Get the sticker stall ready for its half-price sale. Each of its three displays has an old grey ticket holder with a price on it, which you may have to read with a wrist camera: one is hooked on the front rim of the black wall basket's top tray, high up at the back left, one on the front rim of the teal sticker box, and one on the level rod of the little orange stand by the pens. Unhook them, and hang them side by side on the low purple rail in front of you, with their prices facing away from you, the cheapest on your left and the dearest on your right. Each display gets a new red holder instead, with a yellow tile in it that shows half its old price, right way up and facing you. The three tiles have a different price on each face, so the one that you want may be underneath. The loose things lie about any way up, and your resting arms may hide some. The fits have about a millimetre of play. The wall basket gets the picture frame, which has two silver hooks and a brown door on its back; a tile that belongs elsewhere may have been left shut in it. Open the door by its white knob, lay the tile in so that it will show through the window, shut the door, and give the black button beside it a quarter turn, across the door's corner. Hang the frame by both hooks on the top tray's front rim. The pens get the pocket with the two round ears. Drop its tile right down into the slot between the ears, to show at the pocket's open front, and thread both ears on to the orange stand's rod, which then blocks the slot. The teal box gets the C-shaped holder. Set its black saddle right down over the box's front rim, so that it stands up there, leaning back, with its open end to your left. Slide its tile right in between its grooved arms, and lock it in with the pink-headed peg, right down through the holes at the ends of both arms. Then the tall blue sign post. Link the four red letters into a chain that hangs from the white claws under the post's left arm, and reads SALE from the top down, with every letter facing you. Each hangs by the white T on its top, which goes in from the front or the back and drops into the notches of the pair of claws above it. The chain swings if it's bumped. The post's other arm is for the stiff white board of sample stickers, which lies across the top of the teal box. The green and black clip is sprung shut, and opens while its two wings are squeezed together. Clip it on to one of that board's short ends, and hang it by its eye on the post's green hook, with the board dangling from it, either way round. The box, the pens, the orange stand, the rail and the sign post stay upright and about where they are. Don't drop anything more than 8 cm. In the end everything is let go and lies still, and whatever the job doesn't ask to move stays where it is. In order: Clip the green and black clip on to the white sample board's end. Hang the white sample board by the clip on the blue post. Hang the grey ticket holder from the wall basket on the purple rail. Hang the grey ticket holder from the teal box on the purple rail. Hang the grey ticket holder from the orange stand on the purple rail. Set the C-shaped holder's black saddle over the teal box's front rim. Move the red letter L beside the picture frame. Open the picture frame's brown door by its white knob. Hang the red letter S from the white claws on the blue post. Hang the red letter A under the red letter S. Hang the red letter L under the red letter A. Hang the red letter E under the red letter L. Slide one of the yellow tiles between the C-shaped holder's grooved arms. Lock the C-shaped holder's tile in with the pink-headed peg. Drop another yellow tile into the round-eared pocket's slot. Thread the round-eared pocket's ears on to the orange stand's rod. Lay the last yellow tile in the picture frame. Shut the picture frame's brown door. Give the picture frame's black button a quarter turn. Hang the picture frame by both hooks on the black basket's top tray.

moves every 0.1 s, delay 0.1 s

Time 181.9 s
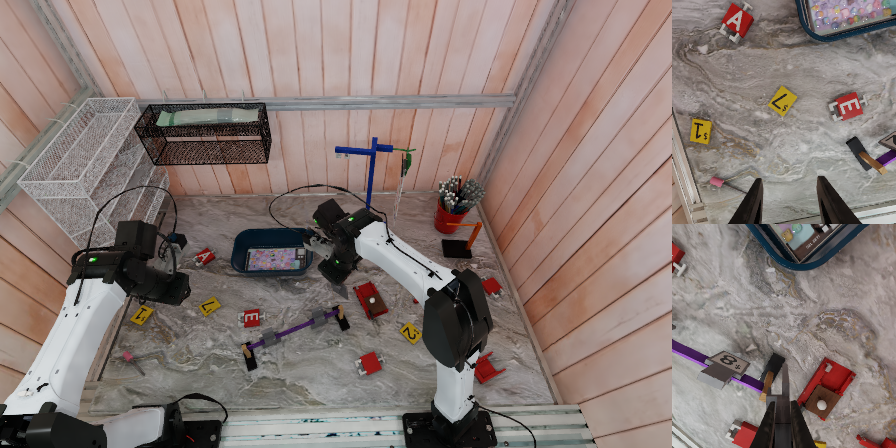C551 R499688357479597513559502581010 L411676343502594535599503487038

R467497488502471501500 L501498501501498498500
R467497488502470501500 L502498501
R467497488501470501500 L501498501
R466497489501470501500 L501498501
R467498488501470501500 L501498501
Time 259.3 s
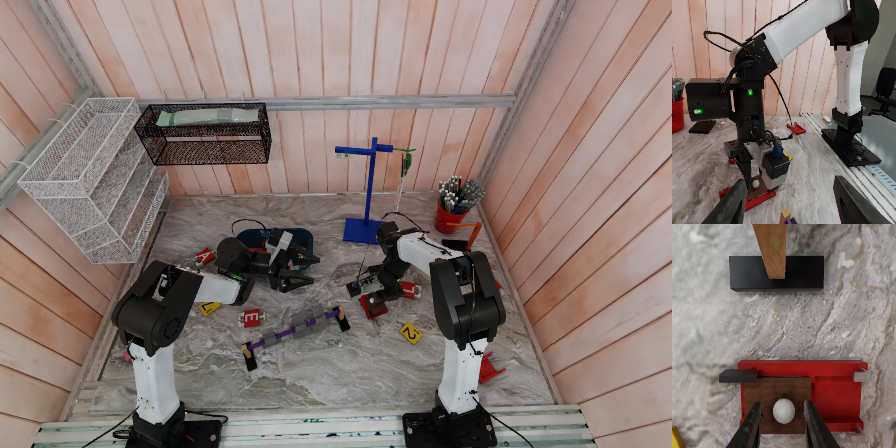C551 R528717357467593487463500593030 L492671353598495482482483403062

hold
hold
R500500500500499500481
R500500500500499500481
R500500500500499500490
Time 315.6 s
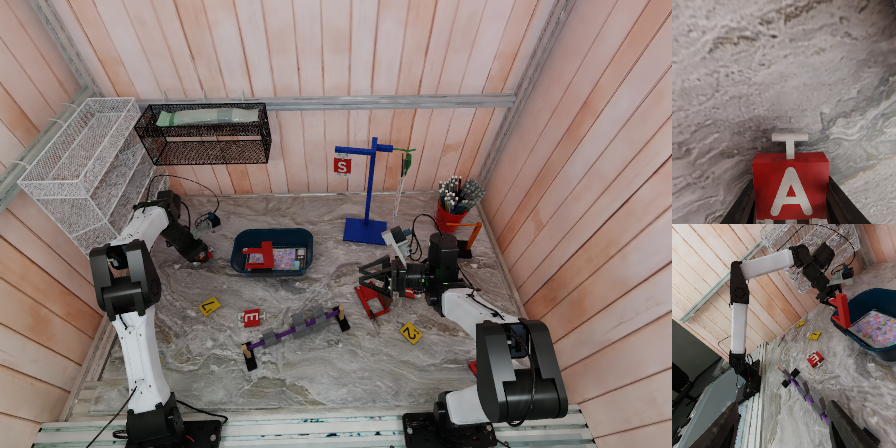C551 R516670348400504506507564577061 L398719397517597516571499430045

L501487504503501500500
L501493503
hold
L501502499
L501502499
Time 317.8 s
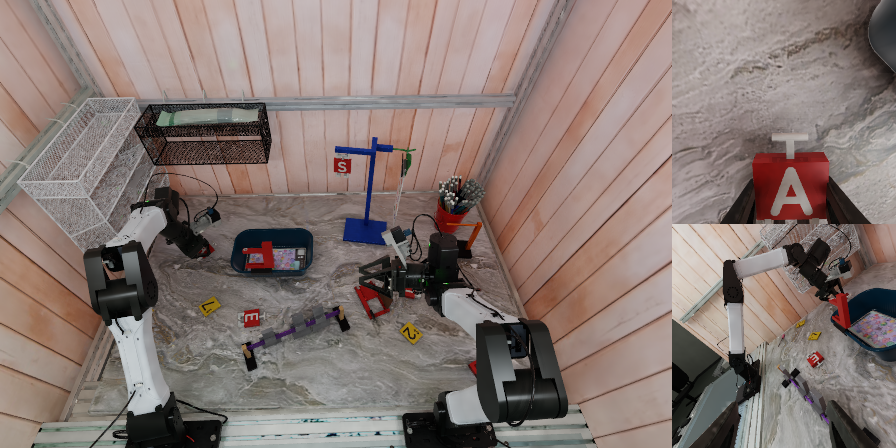C551 R516670348400504506507564577061 L403713400521594526572504431045

L562433518529492485500
L560436518528491484500
L557441518527490484500
L556442517526490483500
L555441516526489483500
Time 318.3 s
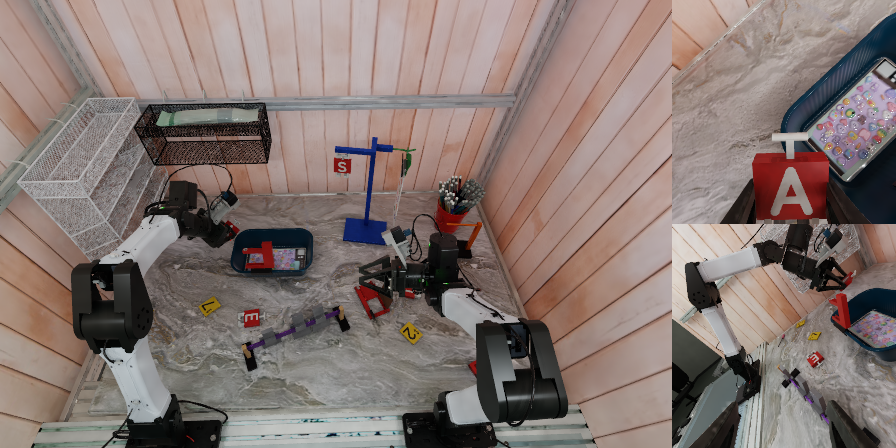C551 R516670348400504506507564577061 L428692401531578554577512438045

L554439516527488483500
L552438517528487483500
L545445516527487484500
L538451516525487485500
L528458516522487487500
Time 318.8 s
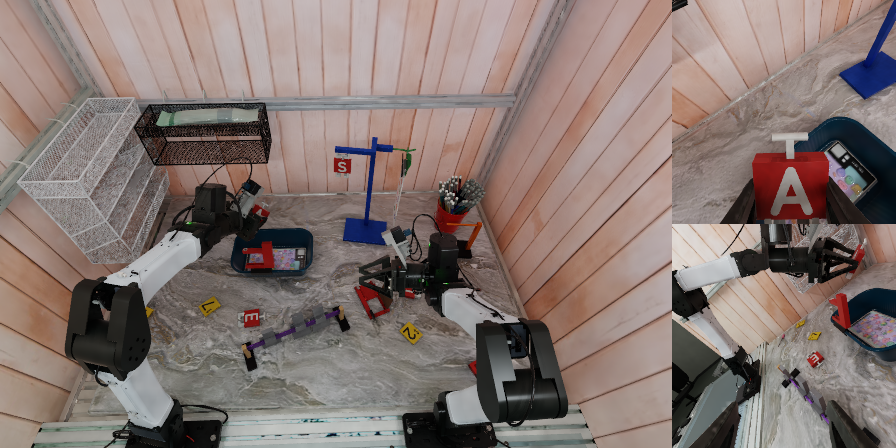C551 R516670348400504506507564577061 L452675402539556573583512446045

L528461515523486487500
L530462513524487486500
L527466511522488487500
L528468511522488486500
L530473512523487485500
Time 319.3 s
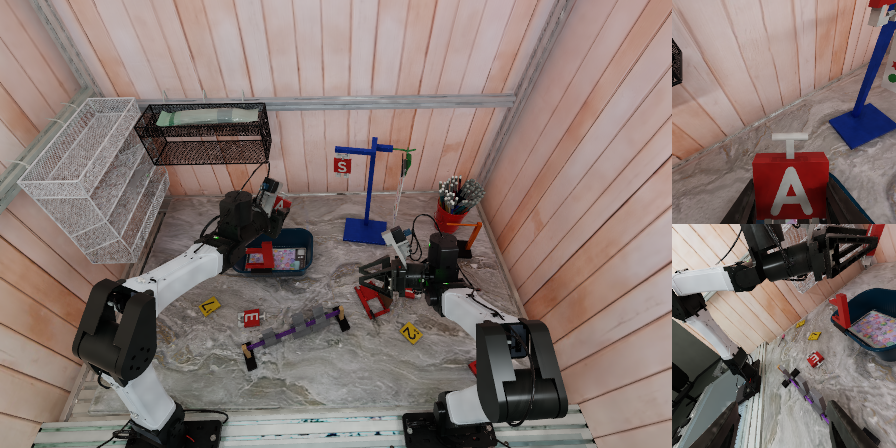C551 R516670348400504506507564577061 L467667404539535585588512455045

L525484512519488487500
L528493511518488486500
L528492510519487485500
L521489509518487486500
L525486507521486485500
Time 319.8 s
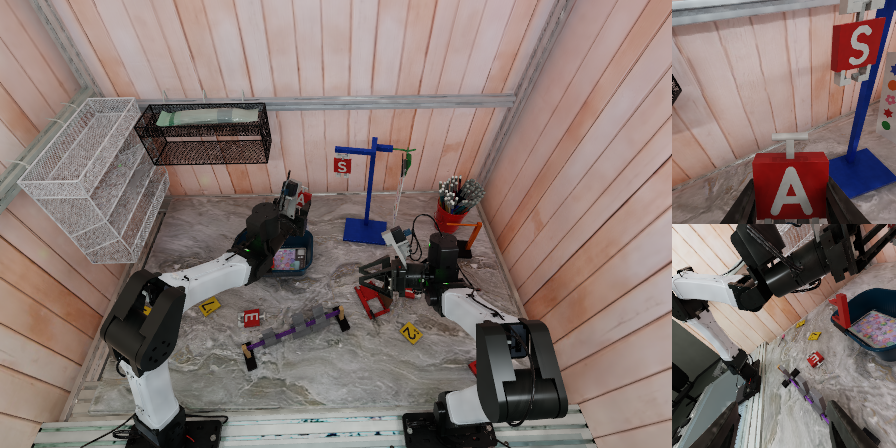C551 R516670348400504506507564577061 L482664405535513593593509463045

L527480508524485484500
L518477509521486485500
L521481507520486487500
L521483506520485488500
L517484507518486489500
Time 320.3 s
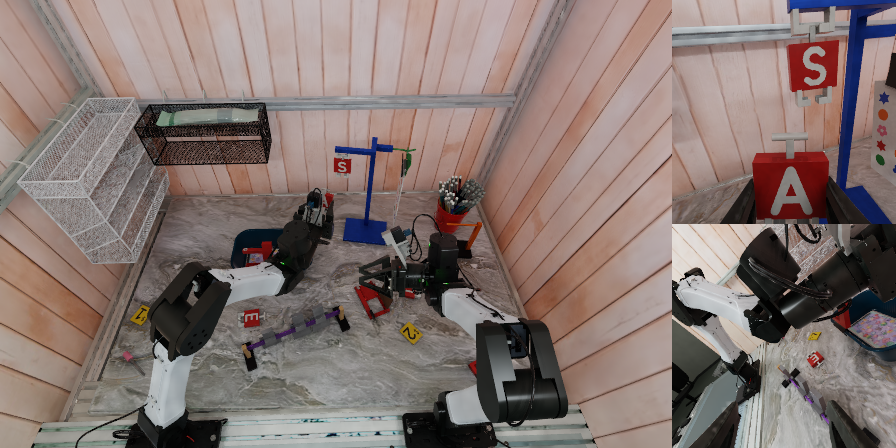C551 R516670348400504506507564577061 L496664407527492596596505474045

L516496507513488492500
L514500507510490493500
L513498510509491493500
L508501507507493495500
L502504509504494497500
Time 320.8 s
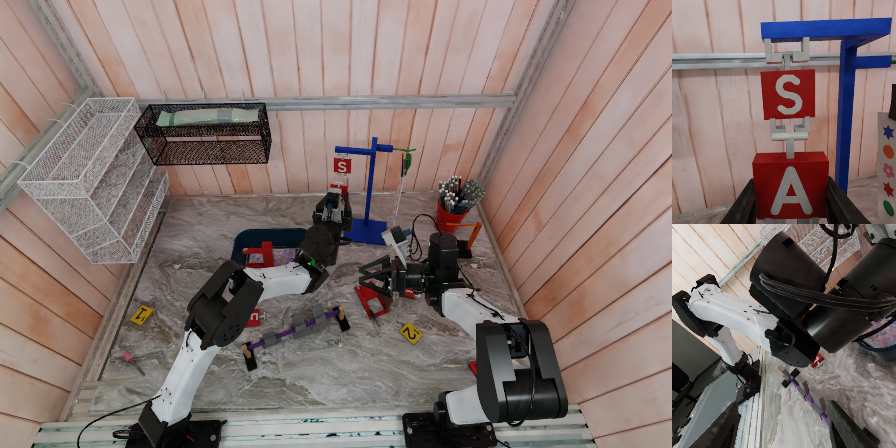C551 R516670348400504506507564577061 L505662410517477596599501483045

L498504511503495497500
L496503513503496497500
L496506511502497498500
L496510511500497499500
L496511512500497499500
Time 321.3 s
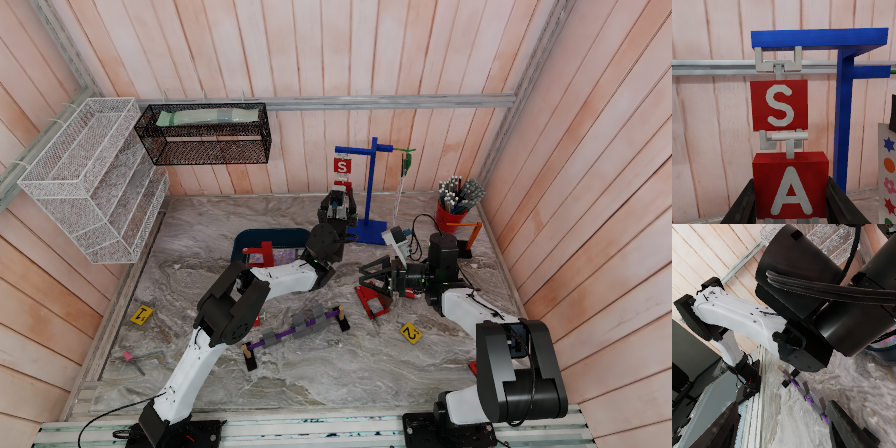C551 R516670348400504506507564577061 L508660412515473595599500484045

L497511514
L497511514
L498513512
L497513509
L498513507
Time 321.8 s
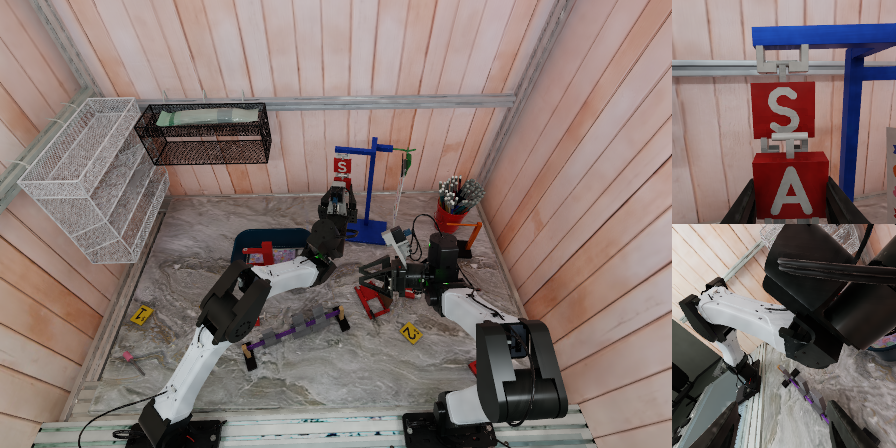C551 R516670348400504506507564577061 L507660415514473595599499486045

L498512506
L498512505
L497511505
L497512505
L497510504
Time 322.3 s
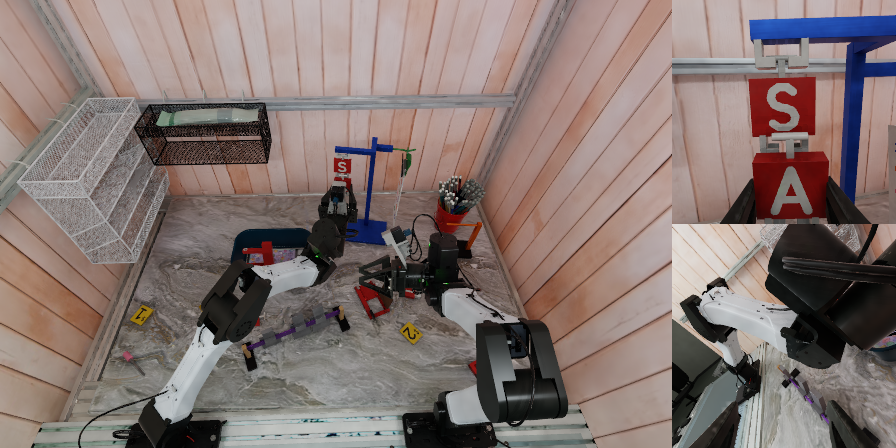C551 R516670348400504506507564577061 L507661416514474596599500486045

L497505502
L498497500
L498493499
L498493499
L499497499
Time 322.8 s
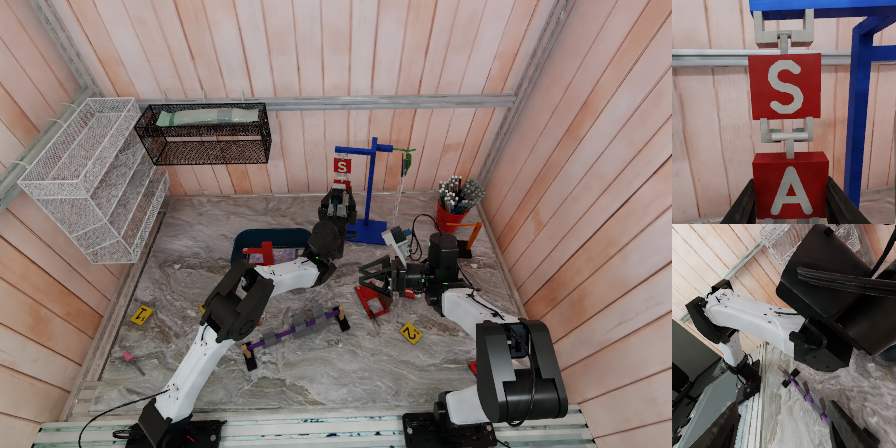C551 R516670348400504506507564577061 L507663417513473596599500486045

hold
hold
hold
hold
hold
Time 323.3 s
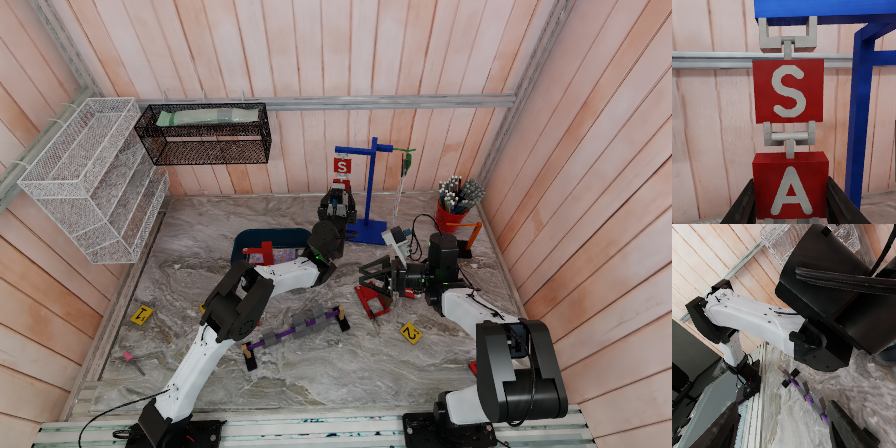C551 R516670348400504506507564577061 L507663417512473596599499487045

L501500500
L501500501499501501500
L501499502
L501499503
L501499503
L501498504
L501500505
L501501506
L501504506
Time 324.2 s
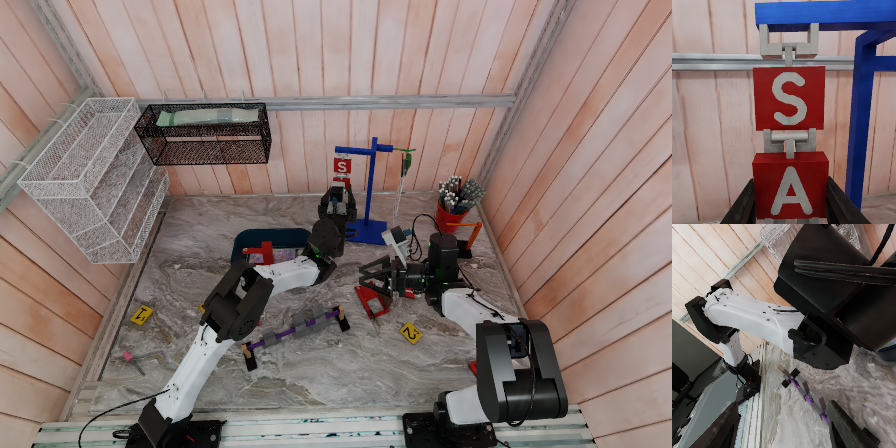C551 R516670348400504506507564577061 L507661418512473596599498487045

L502507506
L503510506498501502500
L503511506497502502500
L503512506497502503500
L503512505498501503500
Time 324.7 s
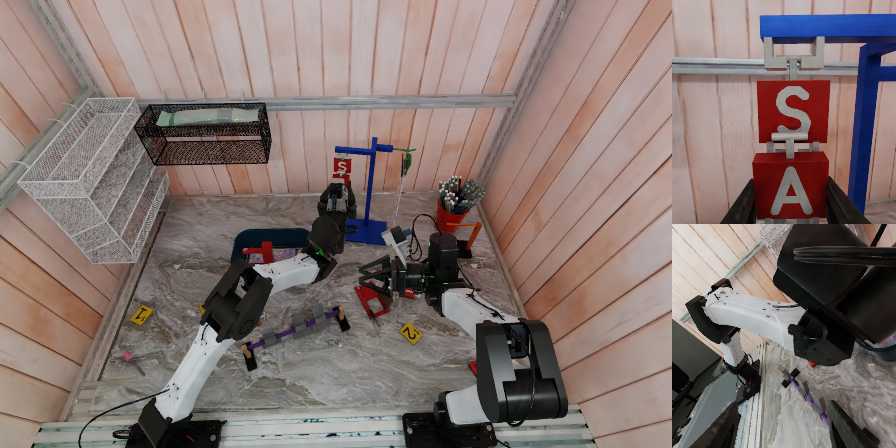C551 R516670348400504506507564577061 L506660419511473596599497487045

L503510504498501503500
L503510503498501502500
L503510502498502503500
L503509502499501502500
L502508502
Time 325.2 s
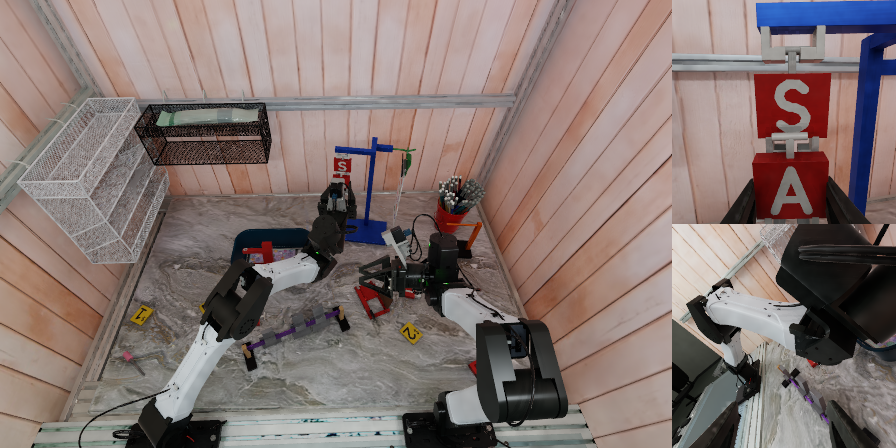C551 R516670348400504506507564577061 L507661419512473596599498487045

L501506501
hold
L499496500
L499495500
L499495500
L499495499
L499496499
L499496499
L500496499
L499496499
L499497499
L499496499
L499497499
L499497499
L499497499
L500498499
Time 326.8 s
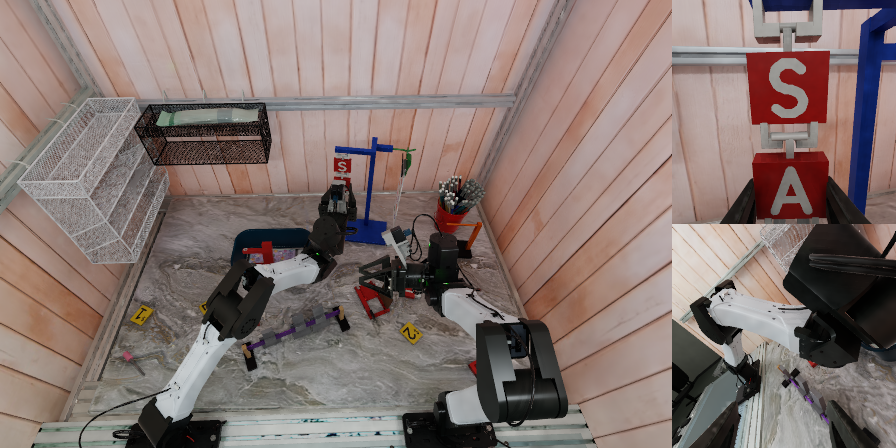C551 R516670348400504506507564577061 L507663420513474596599499486045

L500498500
hold
L500497501
L500497501
L500497502500501501500
L500498503
L500500503
L501502502
L502502501
L502501501
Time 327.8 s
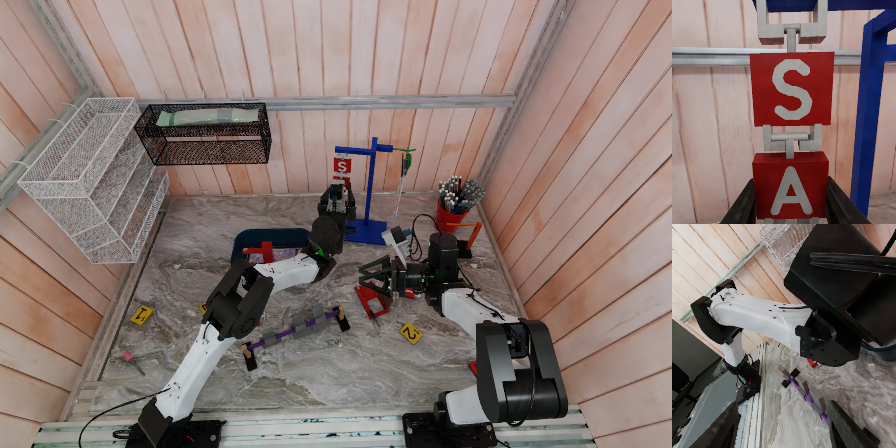C551 R516670348400504506507564577061 L507663420513474596599499486045

L502502501
L502501501
L502501501
L501502501
L501503501
L501504501
L500504501
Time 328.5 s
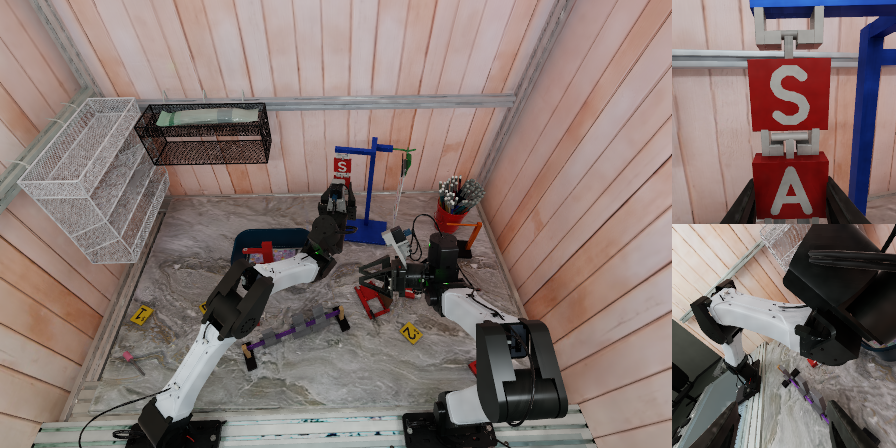C551 R516670348400504506507564577061 L507663420514474595599499485045

L500504501
L500505501
L500504501
L500504501
L500504501
L500503501
L500503500
L500503500
L501503500
L500502500
L501502500
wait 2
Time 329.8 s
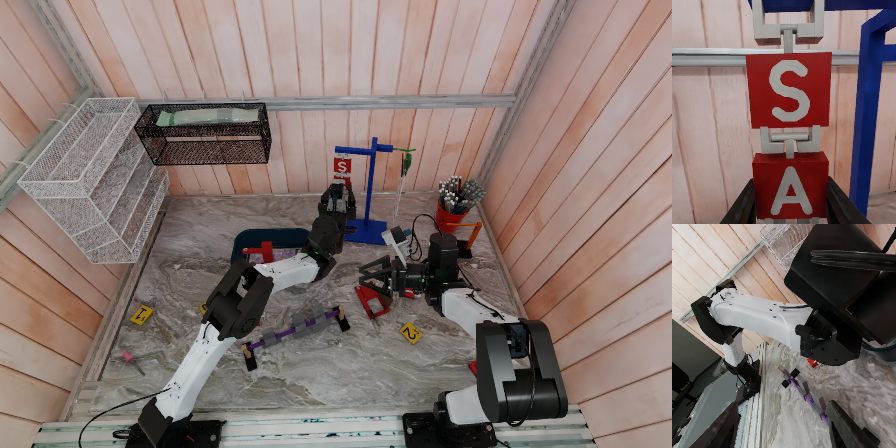C551 R516670348400504506507564577061 L507663421514474596599500486045

hold
hold
L500500500500500499515
L500500500500500500515
L500500500500500500510
hold
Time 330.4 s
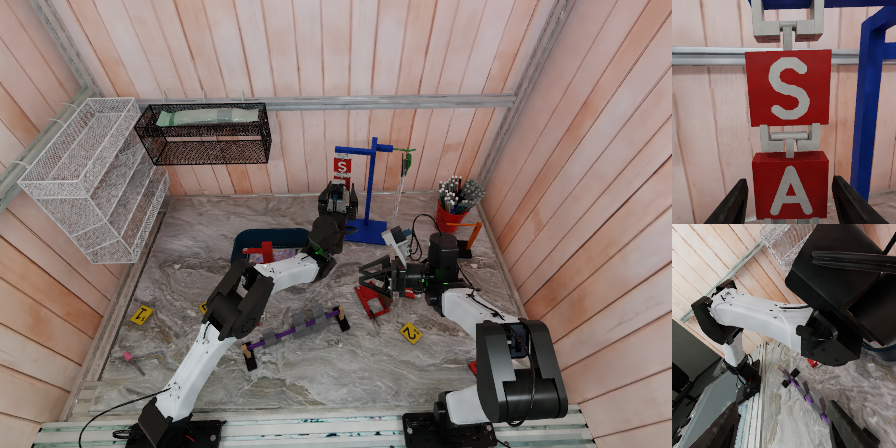C551 R516670348400504506507564577061 L507664421514474596599500486060

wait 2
L501500498
L502501496
L501502493
L500503490
L497505485
L496504481
L497496482
L497483481503499497500
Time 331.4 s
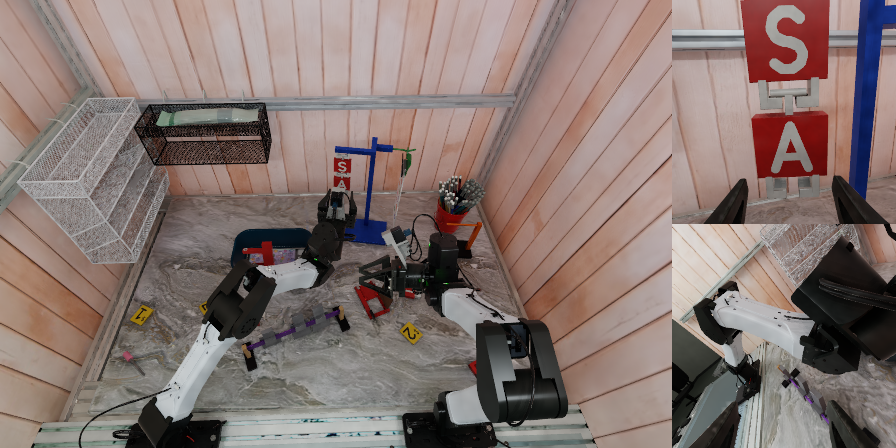C551 R516670348400504506507564577061 L507671419515478596599502485060

L495473482504499495500
L493472482504499495500
L493470482504499495500
L493469482505499495500
L494471482505499495500
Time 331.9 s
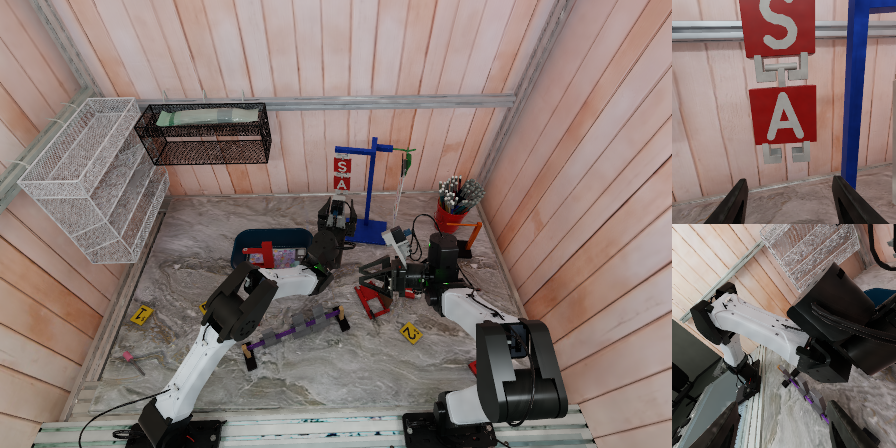C551 R516670348400504506507564577061 L507674415515479597599503485060

L495473484504499495500
L495473487504499495500
L495472489504499496500
L494471491504499496500
L495471491504499496500
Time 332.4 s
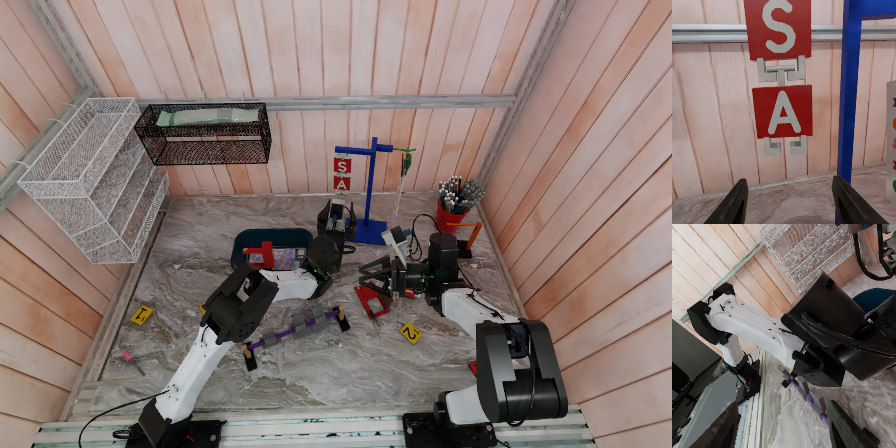C551 R516670348400504506507564577061 L506674412515478596599502485060

L495471492504499496500
L495472492503499496500
L496474493503499496500
L498481495503500497500
L499494498
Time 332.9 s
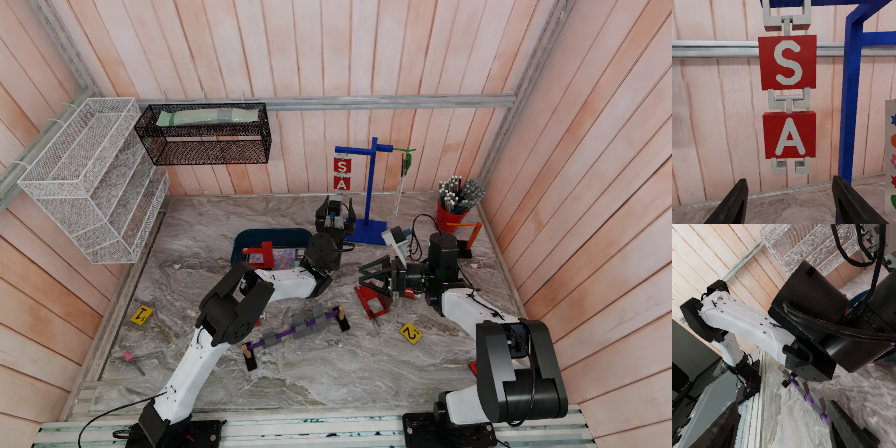C551 R516670348400504506507564577061 L505665410513474596599499486060

L500506500
L501510501
L501509502
L501507502
L501507502
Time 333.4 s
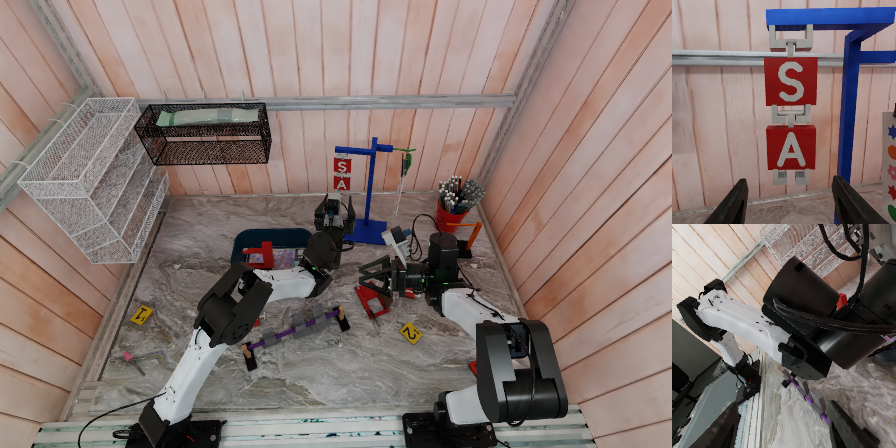C551 R516670348400504506507564577061 L505665410513473595599498486060

L501506501
L501506502
L501506502
L501506501
L501505501
L501505501
L501505501
L501504501
L502504500
L501504500
L501504500
L501503501
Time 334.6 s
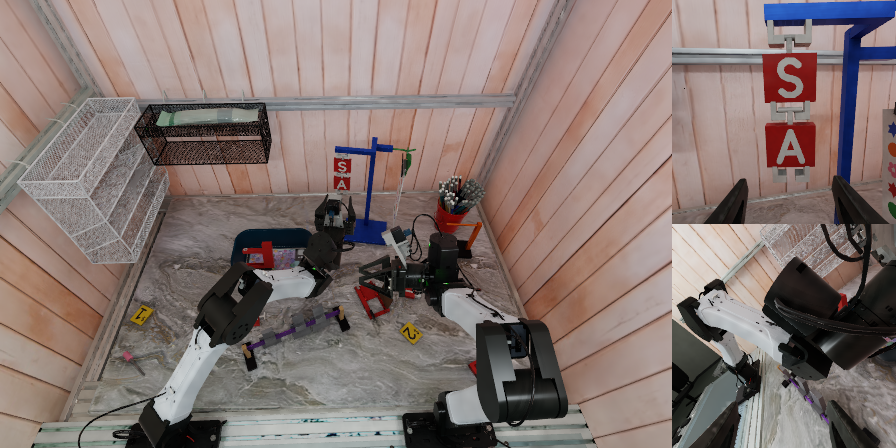C551 R516670348400504506507564577061 L505666410513474596599499486060

L501502500
hold
L500498500
L500498500
L500498500
R503509497498500495510 L500498500
R506518494497499491510 L500498500
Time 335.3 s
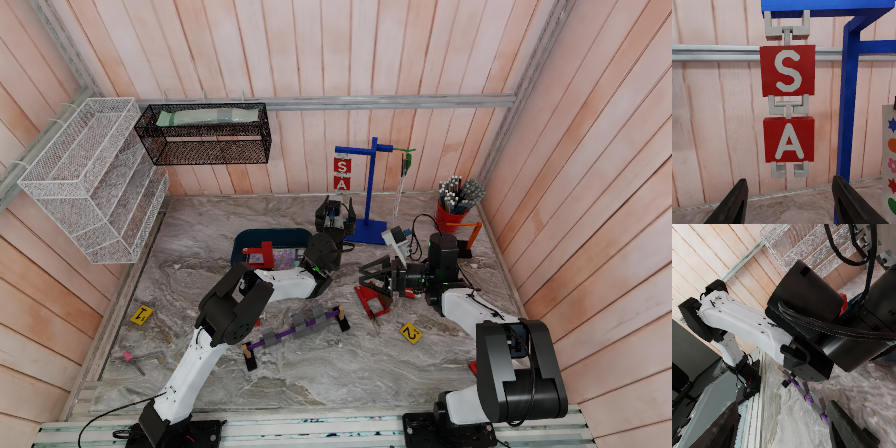C551 R516670348400504506508564577063 L505667410514475596599500486060

R512520493498496484506 L500498500
R518525490498493479500 L500498500
R522532489498490474500 L500498500
R527533488499487470500 L500498500
R530533487500485467500 L500498500
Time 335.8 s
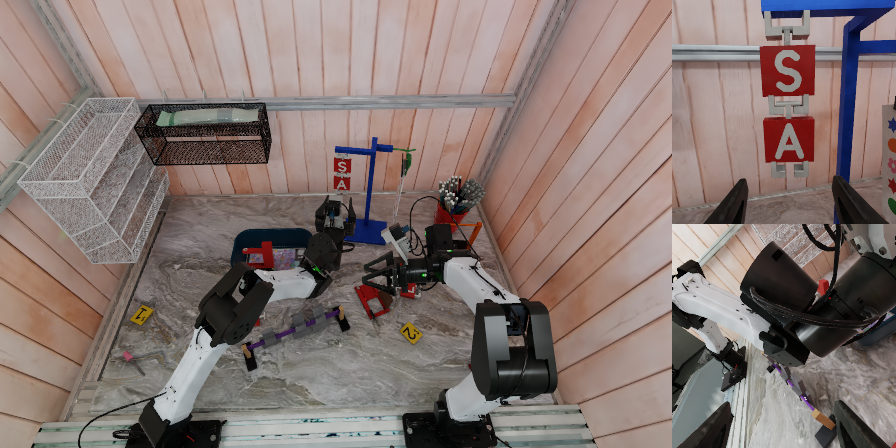C551 R520675352402520506517559579071 L505667410514475596599500486060

R531534485499484466500 L499498500
R530533483498485468500 L499498500
R528532486498487470500 L500498500
R528530493499489471500 L500498500
R528530498500490471500 L500498500
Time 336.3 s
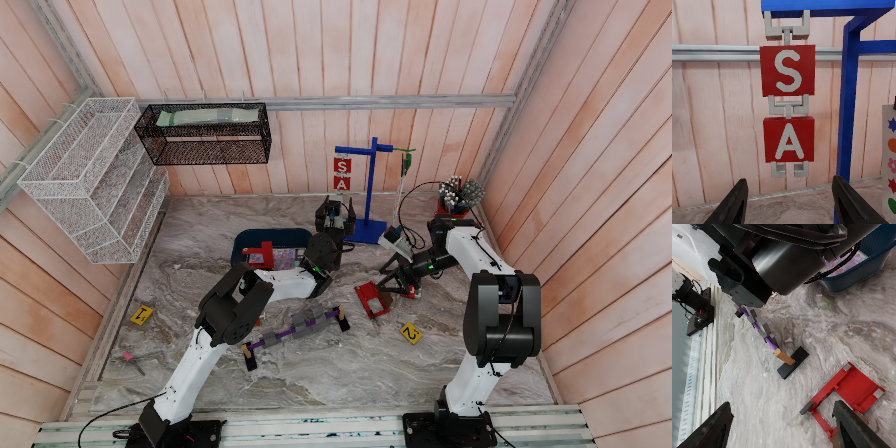C551 R530686354417556496526545585071 L505667410514475596599500486060

R529529501500492471500 L500498500
R529529503500492471500 L500498500
R530528506500493471500 L500498500
R529528509502494471500 L500498500
R527527513503495472500
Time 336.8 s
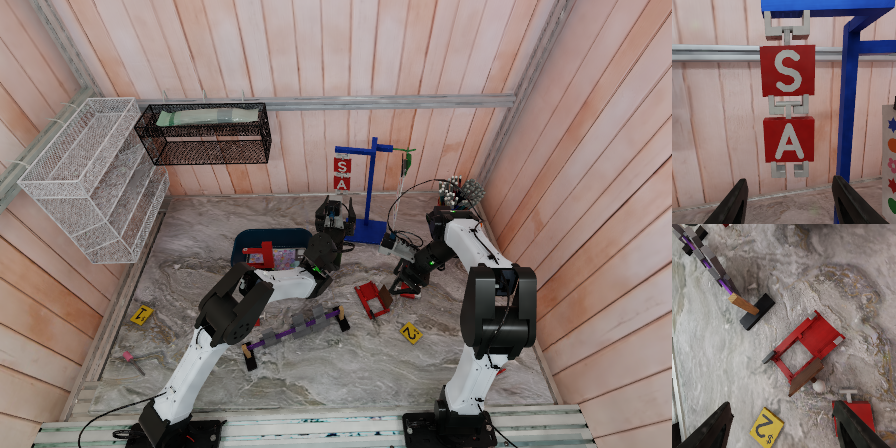C551 R541695358442581494532530590071 L505667410514475596599500486060

R526525517505495472500
R525524517505495473500
R524523514504495474500
R518517508502496482500
R516515506501496484500
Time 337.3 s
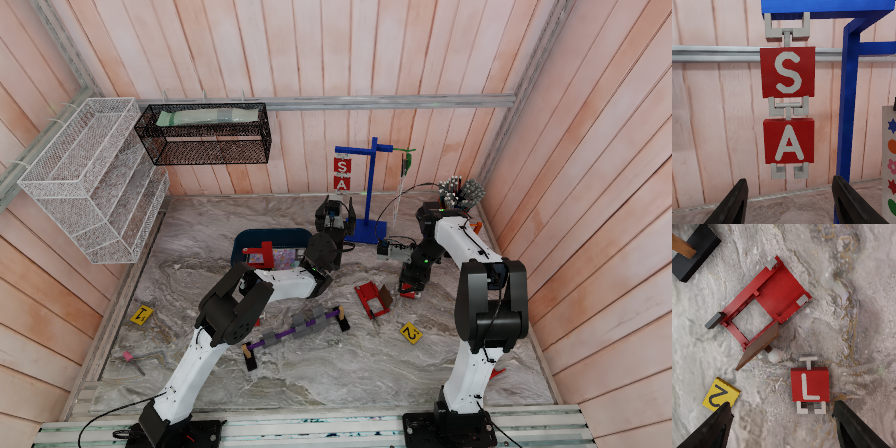C551 R549704364470595498532512594071 L505667410514474596599499486060

R514515504501496485500
R513515503500496485500
R509513500499496488500
R508513498498497490500
R507513497497497491500
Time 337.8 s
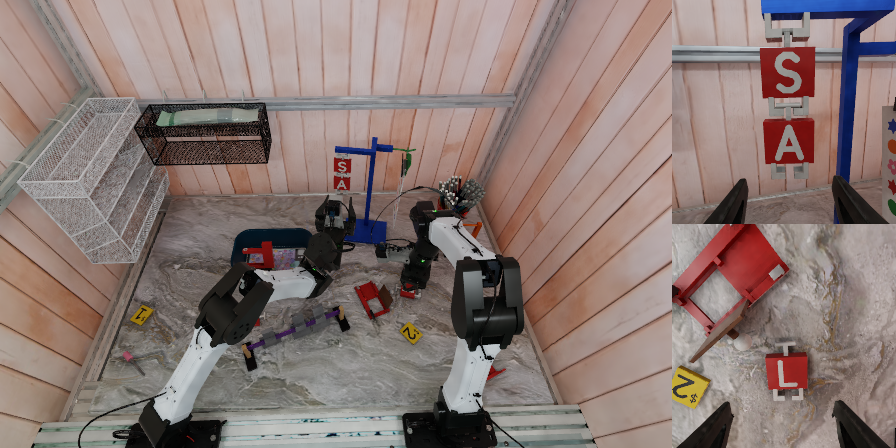C551 R554707368486599503531502595071 L505667410514474596599499486060

R507514496497496491500
R506515495497496491500
R506515494497496491500
R505514494497496492500
R504511493496497495500
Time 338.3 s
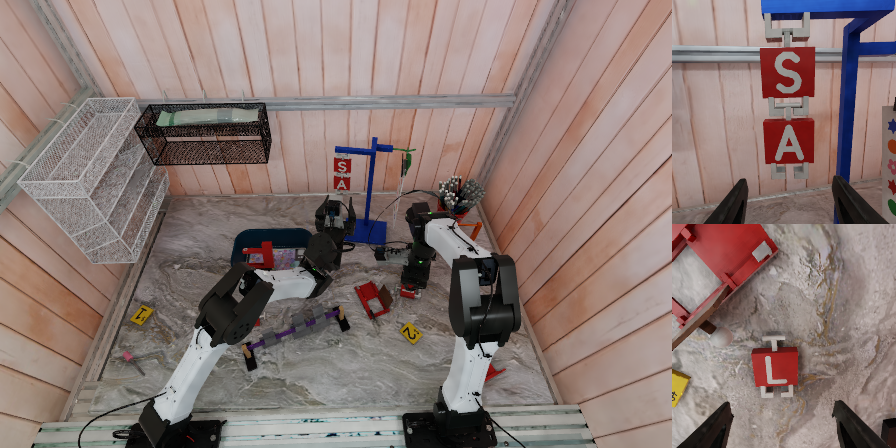C551 R556709370495600505528497596071 L505667410514474596599499486060

R502509492496498496500
R501508491495498498500
R501507491495498498500
R500507491495498498500
R500506491495499499500
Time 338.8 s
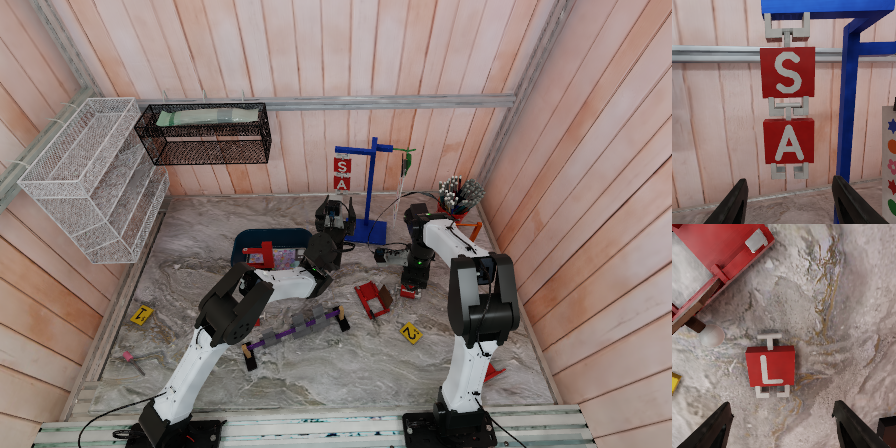C551 R557711370498600505526496596071 L505667410514474596599499486060

R500504492496499499500
R500502493
R500501496
R500500498
hold
